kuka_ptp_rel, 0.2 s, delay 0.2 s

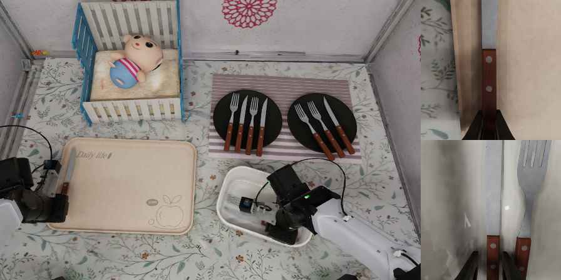R joints 27 80 37 -41 -7 -42, 184 -185 17, 4 16 -99, 94 -33 -2, 29. L joints 20 78 35 -34 5 21, 229 369 21, 24 -1 -97, -4 -100 0, 14. Camera 5 0 858, 45 -3 -89, -1 -100 3

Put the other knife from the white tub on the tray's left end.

R: PTP_REL {A1 -0.06, A2 0.09, A3 -0.08, A4 0.19, A5 -0.01, A6 -0.06}
R: GRIP(28.3)
L: PTP_REL {A1 -0.02, A2 -0.03, A3 -0.06, A4 0.05, A5 0.02, A6 0.06}
L: GRIP(0.0)
